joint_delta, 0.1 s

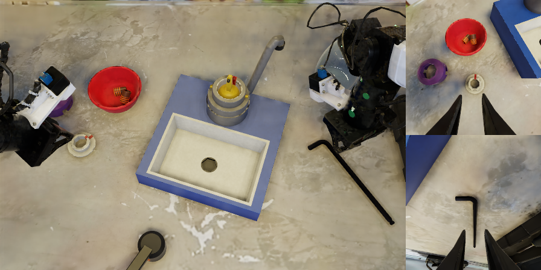R joints 7 109 81 -66 2 -23, 333 -263 59, -7 -4 -100, 50 -87 0, 31. L joints 1 84 48 -24 21 36, 343 252 84, 47 -36 -81, -65 -76 -4, 33. Camera 4 0 696, 48 0 -88, 0 -100 0

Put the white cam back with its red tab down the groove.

R500500500500500500501 L516521498486533546501
